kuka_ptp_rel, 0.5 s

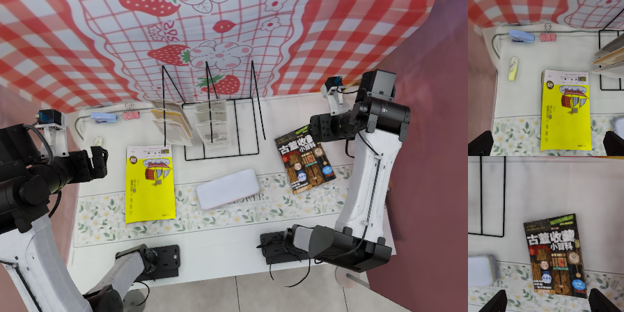R joints -23 90 95 -83 -13 -25, 300 -317 231, 28 14 -95, 6 -99 -12, 71. L joints 13 76 98 -83 7 12, 276 272 312, 49 -1 -87, -2 -100 -1, 95. Camera 101 -53 910, 22 -3 -98, -12 -99 0

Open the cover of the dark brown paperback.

R: PTP_REL {A1 -5.52, A2 16.05, A3 3.61, A4 -1.85, A5 -3.51, A6 -9.94}
R: GRIP(23.5)
